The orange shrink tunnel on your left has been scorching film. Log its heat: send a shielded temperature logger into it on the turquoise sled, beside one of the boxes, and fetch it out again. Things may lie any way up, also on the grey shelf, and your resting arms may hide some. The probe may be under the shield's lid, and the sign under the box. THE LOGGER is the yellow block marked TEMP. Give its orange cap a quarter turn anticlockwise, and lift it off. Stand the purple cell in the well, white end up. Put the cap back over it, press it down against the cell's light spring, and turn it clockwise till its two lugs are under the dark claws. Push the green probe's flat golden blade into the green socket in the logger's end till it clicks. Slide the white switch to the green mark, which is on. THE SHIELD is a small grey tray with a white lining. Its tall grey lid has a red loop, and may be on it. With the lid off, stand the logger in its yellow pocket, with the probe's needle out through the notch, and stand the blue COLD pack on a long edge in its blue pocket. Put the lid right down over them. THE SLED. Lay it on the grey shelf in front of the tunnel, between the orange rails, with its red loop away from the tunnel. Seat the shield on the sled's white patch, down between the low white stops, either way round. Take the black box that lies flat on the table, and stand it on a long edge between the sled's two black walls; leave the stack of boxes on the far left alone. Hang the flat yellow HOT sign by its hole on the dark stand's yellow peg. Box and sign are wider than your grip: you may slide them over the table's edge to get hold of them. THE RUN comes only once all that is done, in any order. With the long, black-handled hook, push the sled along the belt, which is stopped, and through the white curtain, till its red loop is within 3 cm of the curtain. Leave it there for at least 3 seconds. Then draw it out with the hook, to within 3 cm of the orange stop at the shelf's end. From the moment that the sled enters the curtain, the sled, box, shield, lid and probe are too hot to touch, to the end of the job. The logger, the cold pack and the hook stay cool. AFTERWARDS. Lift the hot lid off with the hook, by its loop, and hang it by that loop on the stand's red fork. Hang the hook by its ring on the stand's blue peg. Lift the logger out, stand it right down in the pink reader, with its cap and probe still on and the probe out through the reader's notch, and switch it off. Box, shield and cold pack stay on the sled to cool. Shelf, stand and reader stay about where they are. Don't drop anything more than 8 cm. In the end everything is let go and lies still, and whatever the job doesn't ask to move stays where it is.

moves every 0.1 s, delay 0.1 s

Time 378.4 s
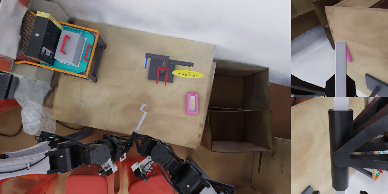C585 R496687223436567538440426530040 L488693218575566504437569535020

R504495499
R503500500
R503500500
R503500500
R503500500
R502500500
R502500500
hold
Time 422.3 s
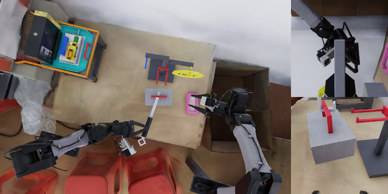C585 R553718260409532528529500596040 L504705231600500502500600501020

L496501504500511501490
L497499504500511500490
L498498505500511500490
L499496505500511500490
L500493506501511499490
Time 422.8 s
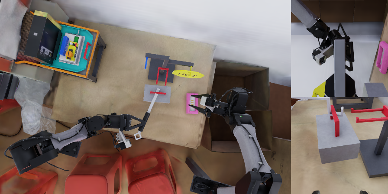C585 R553718260409532528529500596040 L501708236600502494498600500020

L501491506501510498490
L503493503501509499490
L503494502500507499490
L504492502501505499490
L504492505501504499490
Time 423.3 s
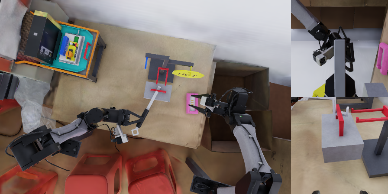C585 R553718260409532528529500596040 L500708240599502487498600500020

L504492507
L505493508
L505495506
L505497503
L505497501
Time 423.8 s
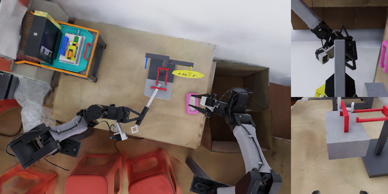C585 R553718260409532528529500596040 L499706242599501486499600501020

L505497500
L505496501
L505496501
L504497501
L502500500
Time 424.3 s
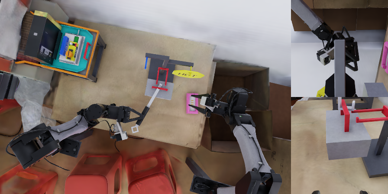C585 R553718260409532528529500596040 L500705242599500485500600502020

L501502500
hold
hold
hold
hold
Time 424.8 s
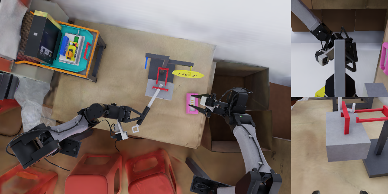C585 R553718260409532528529500596040 L500706242599501484499600501020

hold
L501499503500499499490
L502499506
L503499509501498499490
L503499510
L503499510501498499490
L503500509
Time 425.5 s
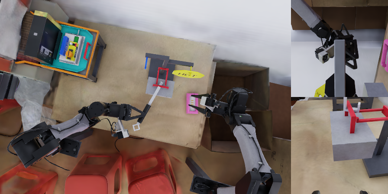C585 R553718260409532528529500596040 L501706245599501485499600501020

L503500509500498499490
L503500509
L503501509500498499490
L503500510
L502500507
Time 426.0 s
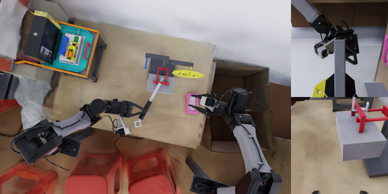C585 R553718260409532528529500596040 L503706249599501487499600501020

L502499507501498499490
L502499507
L502499506
L501500505
L500501502
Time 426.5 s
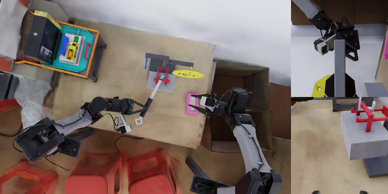C585 R553718260409532528529500596040 L504706251599500489500600501020

hold
hold
hold
hold
hold
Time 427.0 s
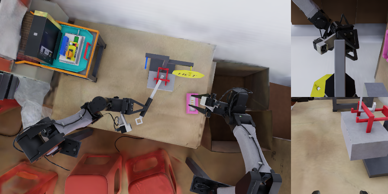C585 R553718260409532528529500596040 L504707251599501489500600501020

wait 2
L501502500
L501505500499500501490
L502507500
L502507500499500501490
L503507500
L503509499498500501490
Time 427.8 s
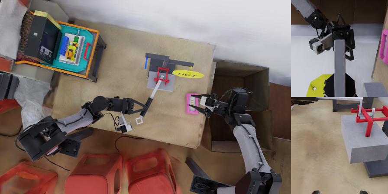C585 R553718260409532528529500596040 L504709252599502489498600501020

L502507499
L503507499498500502490
L503507498
L503507498
L502507498
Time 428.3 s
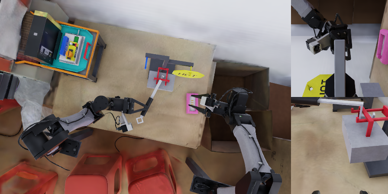C585 R553718260409532528529500596040 L504711252599503489497600500020

L502504498
L502502498
L502502498
L501502499
L501502499
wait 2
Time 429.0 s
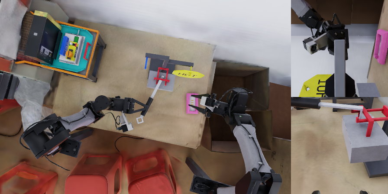C585 R553718260409532528529500596040 L505712252599503489496600499020

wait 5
L499499494499501501490
L497499488499502501490
L495499483499503501490
L492499481498503501490
L488498479498503502490
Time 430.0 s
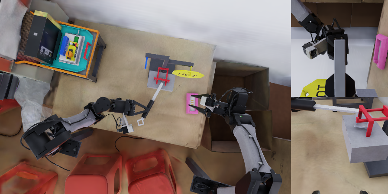C585 R553718260409532528529500596040 L505713249599504486496600499020

L487495478499503501490
L488494483
L489495485
L489495486499502501490
L489495485
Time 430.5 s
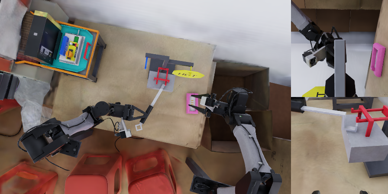C585 R553718260409532528529500596040 L504713243598505483495600499020

L490494489
L490495490
L490496490499501501490
L489496488
L489494487499502501490
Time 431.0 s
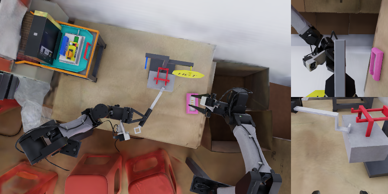C585 R553718260409532528529500596040 L503713240598505481495600499020

L490495489
L491496492
L492498494
L492499495
L492499495
L492499495
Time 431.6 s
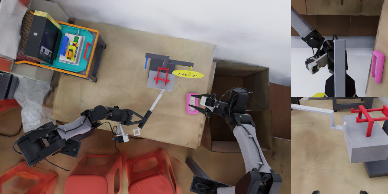C585 R553718260409532528529500596040 L502712238598504480495600499020

L493499496
L496501497
L498503498
L499504499
L499503500
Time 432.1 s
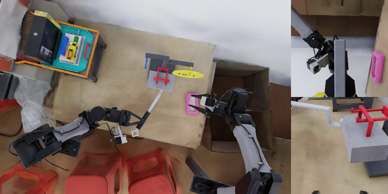C585 R553718260409532528529500596040 L500711237598505480494600498020

hold
hold
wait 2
L493495495494497504490
L485490490487495509490
L481480486482494511490
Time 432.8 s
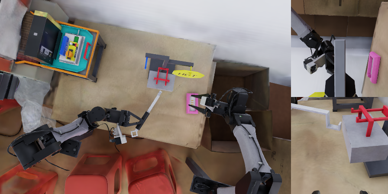C585 R553718260409532528529500596040 L499711236598507480491599495020

L482475487480494511490
L484484496475492514490
L486497503469491518490
R496494504501503501500 L490505512463490522490
R492488509502507501500 L493505518460489523490
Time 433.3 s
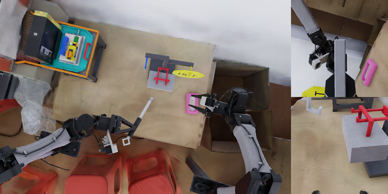C585 R553718259409532528530501595040 L491699231598513483483594470019

R489482511504509502500 L496497524459487522490
R488471514507510502500 L496492526459487520490
R484460516511510502500 L495492524459487520490
R483457516512511502500 L494492522458488520490
R481456516511512503500 L494492520458489520490
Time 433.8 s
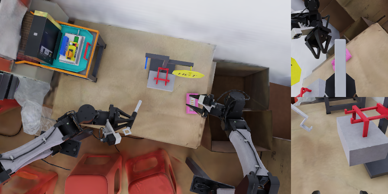C585 R550717260412531536539506592040 L489697239595530489472563428020

R480455516511514504500 L494491518458490519490
R479451516511516505500 L498494521460492518490
R477448516512517506500 L500499524461493517490
R477444516512518506500 L507502532468495514490
R477443517513519507500 L512504536475497511490
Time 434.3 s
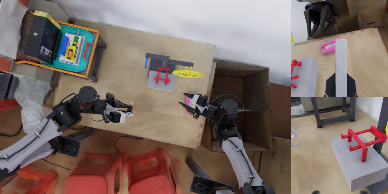C585 R541709262416527548551506586040 L488691251590543489478522405020

R478443516512520507500 L516506537482499507490
R479443516512521507500 L517507535486501505490
R476442511513518507500 L517507534489502503490
R474440508514515507500 L519505536491503501490
R484447507514511506500 L517504533493503500490
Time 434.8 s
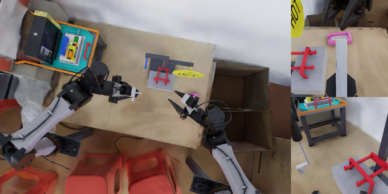C585 R529699264424522561563505577040 L494693267586549487483503401020

R495452509513509506500 L516504529495503500490
R503454511513507505500 L513502524496504499490
R503454509514506505500 L512500522498504498490
R502454508514505505500 L508501515498504498490
R502454508514504505500 L505503508498504498490
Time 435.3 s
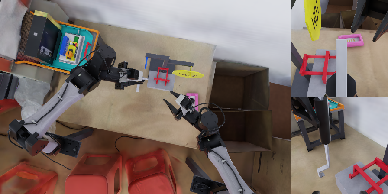C585 R525698264427522565567506574040 L500692279586549487485500401020

R501457507513503504500 L503504502498505498490
R500468504511502503500 L503504501498505498490
R500484501506501502500 L503504501498505498490
R499498500 L503504502499504498490
R498504499 L503504502499503499490
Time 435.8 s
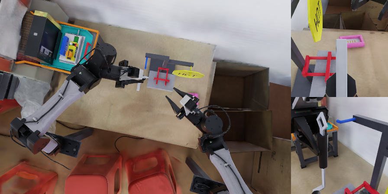C585 R526685266429510570570499572040 L500693280586549486484499401020

R499506499 L502502501
R498507499
R498507499 L500498500
R498507499
R499507499
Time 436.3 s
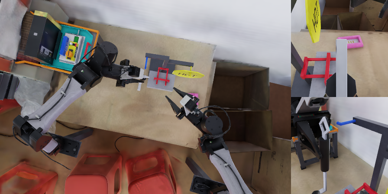C585 R526685266429509570570499572040 L501693280586548483481499402020

R500507500
R500506500
R500506500
R500506500 L500499504
R500506500 L501499507
R500506500 L501499510501499499490
R500506500 L501502510
R500506500 L501503507
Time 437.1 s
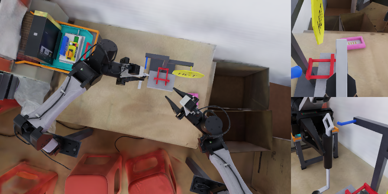C585 R526685266429509569570499572040 L501692282587547484482500402020

R500506500 L502501507501499499490
R500505500 L502500507
R500504500 L502499507
R500503500 L502499506
R500502500 L501501503
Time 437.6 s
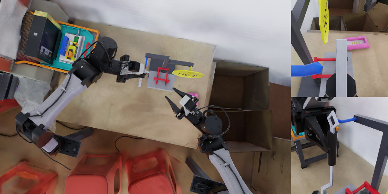C585 R526686266429510569570500572040 L501692285587547485483500401020

hold
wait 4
L501501503
L502501505
L502501507
L502499507501499499490
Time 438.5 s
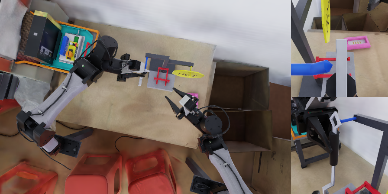C585 R526686266429510569570500572040 L502693286587547485483500401020

L501498506
L501497506
L501497506
L501497505
L501497502
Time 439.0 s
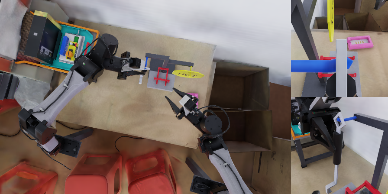C585 R526686266429510569570500572040 L502694288587547486484500401020

L501496501
L501496501
L501496501
L501496500
L501498500
hold
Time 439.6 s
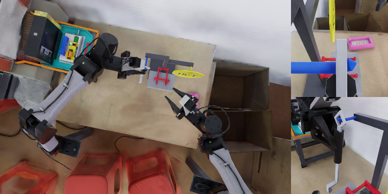C585 R526686266429510569570500572040 L502693288587547486484501401020

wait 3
L501501503
L501502506501499500490
L501502506
L500503507
L501502509
L500501509
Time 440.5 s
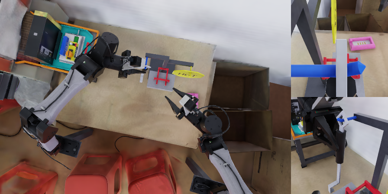C585 R526686266429510569570500572040 L503694290588546487484501401020

L500503508500498500490
L499505508
L499504507
L500503506
L500502504
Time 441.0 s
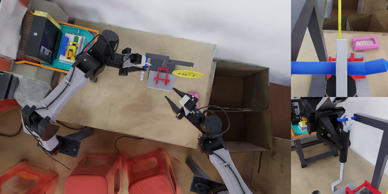C585 R526686266429510569570500572040 L503694292588546487485501401020

L500500502
L500500502
L500500502
L500500502
L500500502
L500500502
L500500502
L500500502
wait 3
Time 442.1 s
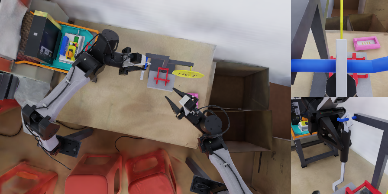C585 R526686266429510569570500572040 L503695293588546488486501401020

hold
L499501501500499500525
L500501501500500500525
L499501500500500500522
L499502499
L499502499
L499502499
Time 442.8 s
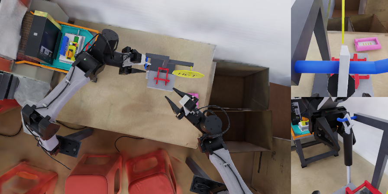C585 R526686266429510569570500572040 L503694293588546488486502401044

L499502499
L499502499
L499502499
L492498500500498501500
L486495501
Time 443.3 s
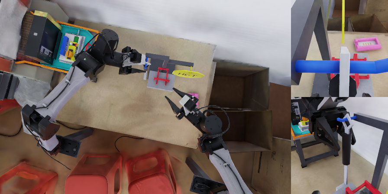C585 R526686266429510569570500572040 L503694293588546489486502401044

L482493500500497501500
L484491498
L485487494501498500500
L487480492503498499500
L486477492503498498500
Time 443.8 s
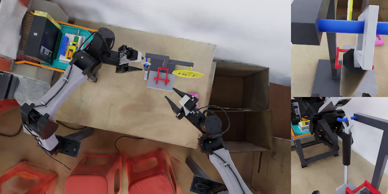C585 R526686266429510569570500572040 L499697296588547490489499401044

L486476494504498498500
L487478496504498498500
L488480496503498499500
L489482495503498499500
L492483494503499499500
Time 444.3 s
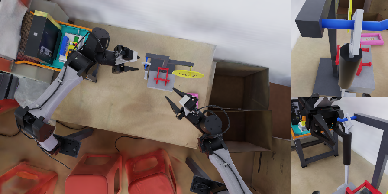C585 R526686266429510569570500572040 L496694296588547493492500400044

L493484493
L495484493503500499500
L495484493
L495484493
L495486494
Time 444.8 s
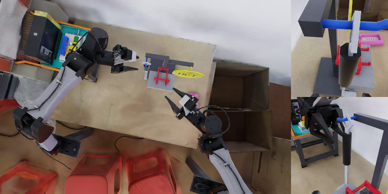C585 R526686266429510569570500572040 L495693296588546493492501400044

L496492496
L498500498
L499507500
L499508500
L500507500
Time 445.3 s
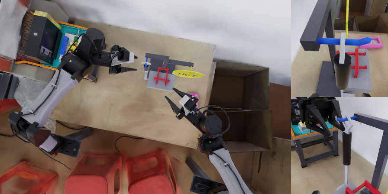C585 R526686266429510569570500572040 L494688294589545495492504400044

L500506501
L500504501
L500504502
L500503502
L501503502
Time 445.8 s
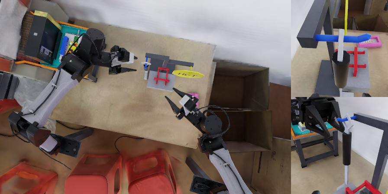C585 R526686266429510569570500572040 L494689294589545494492503400044

L501503502
L490502505498496503500
L479501508496493505500
L463499509493483509500
L451495507492475512500
L444486503492469513500
L443475503494466512500
